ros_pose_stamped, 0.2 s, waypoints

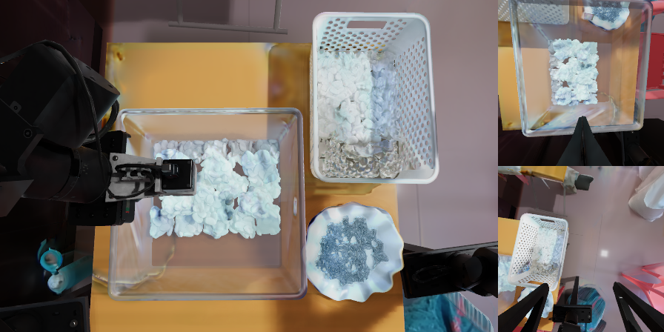R 278 -447 319, 47 1 -88, 1 -100 0, 92. L 209 104 220, -11 -32 -94, -99 13 7, 0. Camera 165 -30 651, 13 -1 -99, -13 -99 0
right_pose: {position: {x: 0.2776, y: -0.4475, z: 0.3187}, orientation: {x: -0.970, y: -0.007, z: -0.244, w: 0.002}}
right_gripper: {position: 0.0920}
left_pose: {position: {x: 0.2092, y: 0.1045, z: 0.2199}, orientation: {x: 0.654, y: -0.736, z: 0.086, w: 0.151}}
left_gripper: {position: 0.0000}

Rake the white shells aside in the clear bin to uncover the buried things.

left_pose: {position: {x: 0.2241, y: 0.1028, z: 0.1746}, orientation: {x: 0.651, y: -0.746, z: 0.089, w: 0.108}}
